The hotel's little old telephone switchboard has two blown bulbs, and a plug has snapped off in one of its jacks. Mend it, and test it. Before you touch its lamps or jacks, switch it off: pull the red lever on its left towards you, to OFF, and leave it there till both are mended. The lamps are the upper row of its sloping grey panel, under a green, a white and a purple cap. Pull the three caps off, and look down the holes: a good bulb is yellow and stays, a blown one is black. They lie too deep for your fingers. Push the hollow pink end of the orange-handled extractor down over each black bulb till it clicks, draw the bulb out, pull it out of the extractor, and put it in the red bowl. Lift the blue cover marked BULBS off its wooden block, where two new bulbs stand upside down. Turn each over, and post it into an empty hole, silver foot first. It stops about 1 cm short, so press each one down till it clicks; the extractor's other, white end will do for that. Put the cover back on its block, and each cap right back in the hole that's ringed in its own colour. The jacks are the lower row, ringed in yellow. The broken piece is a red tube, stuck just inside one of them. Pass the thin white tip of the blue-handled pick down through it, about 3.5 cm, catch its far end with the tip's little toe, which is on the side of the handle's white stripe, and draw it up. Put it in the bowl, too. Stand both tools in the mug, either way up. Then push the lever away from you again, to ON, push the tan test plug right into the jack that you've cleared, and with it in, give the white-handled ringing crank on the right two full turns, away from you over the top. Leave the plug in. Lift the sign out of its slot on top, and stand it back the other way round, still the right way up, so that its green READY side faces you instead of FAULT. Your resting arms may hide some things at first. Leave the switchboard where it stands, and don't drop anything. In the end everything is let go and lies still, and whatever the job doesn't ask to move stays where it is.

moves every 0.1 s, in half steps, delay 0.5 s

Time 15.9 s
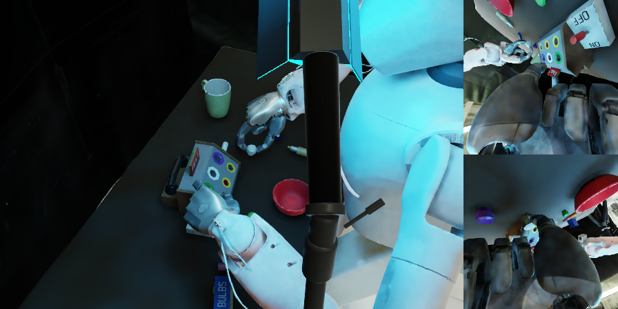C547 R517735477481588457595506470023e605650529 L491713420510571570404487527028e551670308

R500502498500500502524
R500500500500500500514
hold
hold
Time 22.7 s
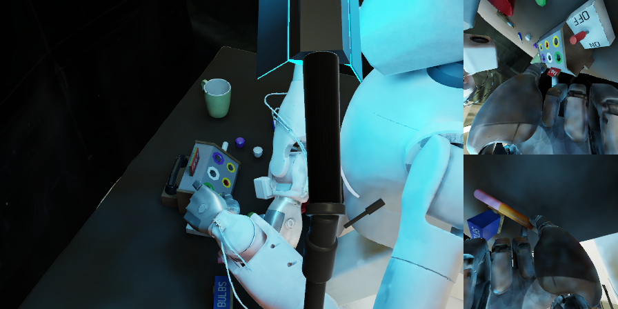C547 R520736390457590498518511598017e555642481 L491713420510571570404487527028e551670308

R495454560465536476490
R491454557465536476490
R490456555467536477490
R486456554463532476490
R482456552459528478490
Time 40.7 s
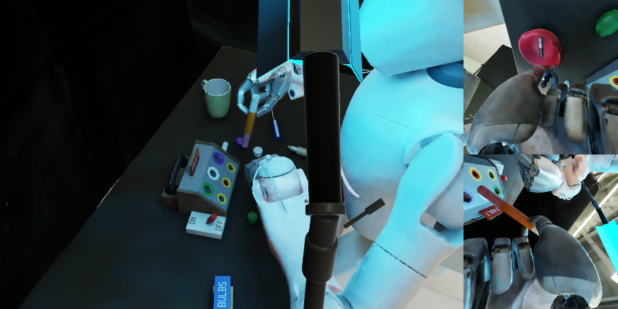C547 R510689467472545415594494466016e620652531 L538727438525596516446500584008e543679324

R455496586508528489490 L502504500500500498519
R455496584508528489490 L500500500500500500513e488488500
R455494584508528489490 Le486486500
R455494584508528489490 L498460500500500500515
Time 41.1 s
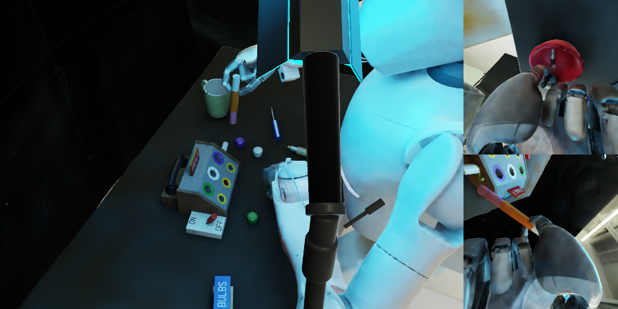C547 R500689487458553426583489445016e620650531 L543735437523597512448501585008e544681324

R453496584508528489490 L500420500500500500515
R471512560505520493490 L496450499500500500507
R487526534503512494490 L498490500
R495518517503506496490e490492500
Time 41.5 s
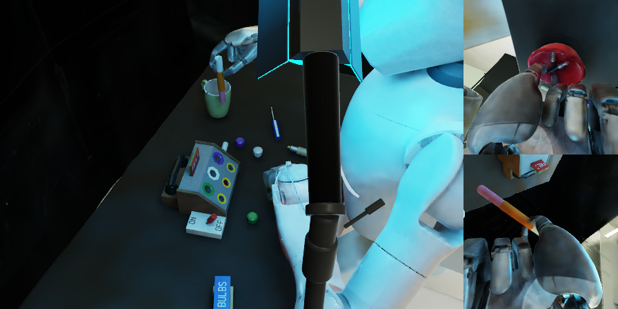C547 R491688507448561440568486428016e615649531 L543735437523597512448502585022e543680324

R499504504e496490501
R500496502
hold
hold
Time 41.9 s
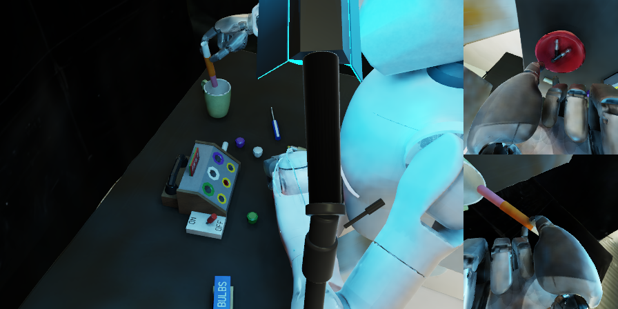C547 R484691520444567451554485417016e610649530 L544725437524596513448502585036e542678324

hold
L498500500502498500500e502502498
L494498501502496498500e509504497
L490494502505492495500e513508496
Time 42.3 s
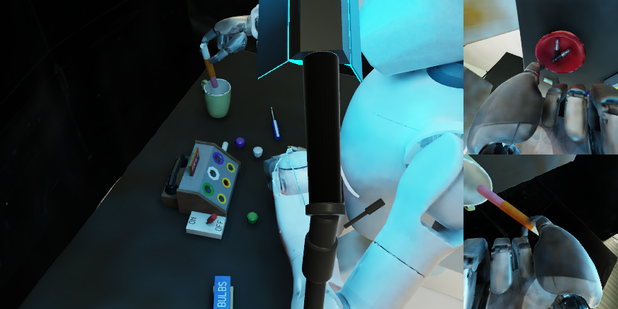C547 R484691521444567451554485417016e609648530 L544725437524596512448502585036e542678324

L485492504509490491500e522512491
L480490501512486490500e530516488
L474488496512482488500e534516487
L467490491512480486500e541516486
L458492484515478484500e545518483
L452494472515474484500e552514480
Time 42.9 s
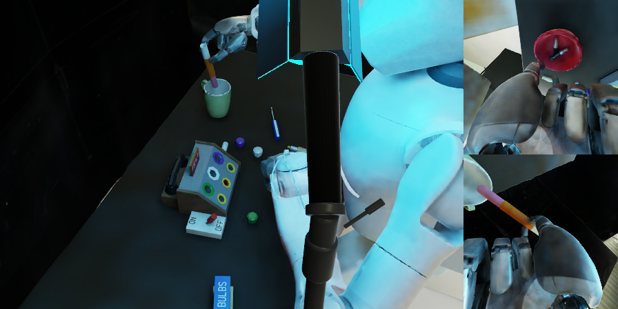C547 R484691521444567451554485417016e609648530 L541724437526595518443500582036e545680322

L447498462512472486500e556510478
L445502449512470488500e558508476
L441506434512468490500e563502473
L441510420510468489500e563496473
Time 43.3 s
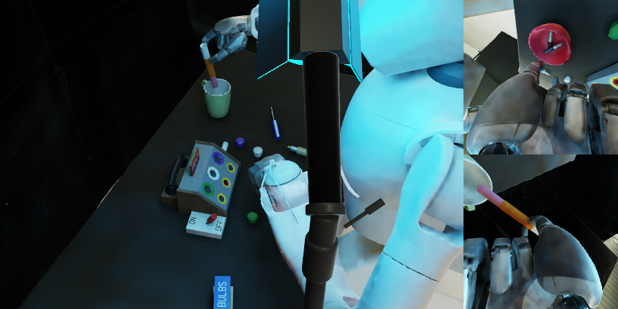C547 R484691521444567451554485417016e609648530 L533721435532589532431499573036e554683319

L443512410507468491500e563492473
L446512401505468495500e562488475
L454512392503468496500e562482475
L459510386500470498500e558478476
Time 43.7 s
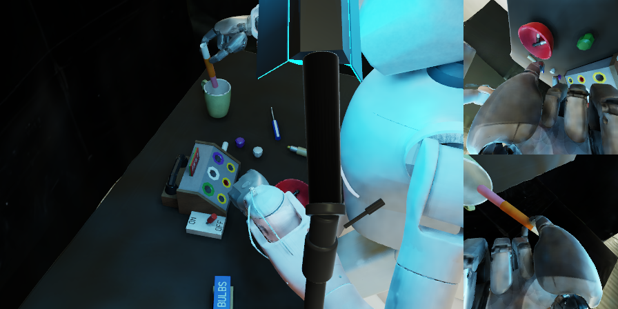C547 R484691521444567451554485417016e609648530 L519720424530582548416499554036e566684314

L465508385498472500500e552474478
L472504391498474500500e548472479
L479500396498478502500e543474482
L484498405495482503500e537474485
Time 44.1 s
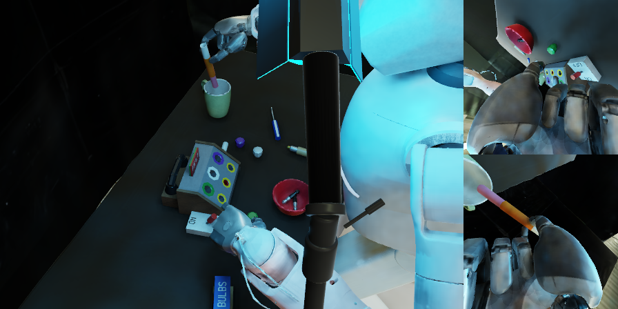C547 R484691521444567451554485417016e609648530 L506722402521579558405501532036e579682308

L488496419496484501500e528476488
L492494436496488501500e522480491
L495496453496492501500e517486494
L498498473e510492498
